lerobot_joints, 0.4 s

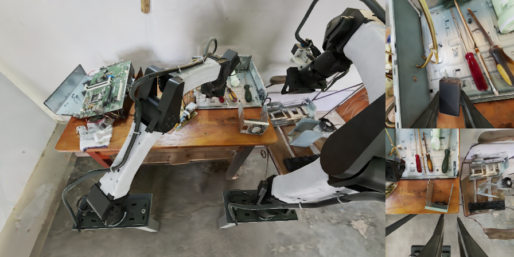R joints -23 83 82 -66 -9 -21, 312 -332 215, 42 1 -91, 0 -100 -1, 20. L joints -41 145 131 -52 -21 -23, 479 -105 64, 53 3 -85, -18 -97 -14, 34. Camera -81 5 560, 58 -4 -81, -4 -100 2
{"right_j1.pos": -22.9, "right_j2.pos": 83.4, "right_j3.pos": 82.0, "right_j4.pos": -66.4, "right_j5.pos": -8.9, "right_j6.pos": -20.8, "right_grip.pos": 22, "left_j1.pos": -41.1, "left_j2.pos": 144.5, "left_j3.pos": 130.7, "left_j4.pos": -52.4, "left_j5.pos": -21.3, "left_j6.pos": -23.5, "left_grip.pos": 37}

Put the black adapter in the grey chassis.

{"right_j1.pos": -22.9, "right_j2.pos": 83.4, "right_j3.pos": 82.0, "right_j4.pos": -66.4, "right_j5.pos": -8.9, "right_j6.pos": -20.8, "right_grip.pos": 23, "left_j1.pos": -41.4, "left_j2.pos": 149.4, "left_j3.pos": 132.6, "left_j4.pos": -51.9, "left_j5.pos": -21.8, "left_j6.pos": -24.2, "left_grip.pos": 0}
